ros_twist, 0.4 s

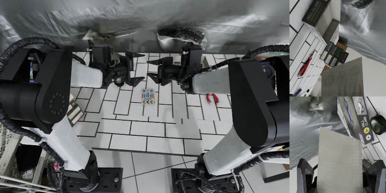R 386 -11 173, 54 80 -27, -45 0 -89, 46. L 410 22 158, 52 -81 -28, 45 -1 89, 94. Camera -83 -4 580, 62 2 -79, 1 -100 -2

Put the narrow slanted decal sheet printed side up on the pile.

right_twist: {linear: {x: -0.001, y: 0.001, z: 0.000}, angular: {x: 0.00, y: 0.00, z: 0.00}}
right_gripper: {position: 0.040}
left_twist: {linear: {x: 0.000, y: -0.035, z: -0.005}, angular: {x: 0.00, y: 0.00, z: 0.00}}
left_gripper: {position: 0.094}
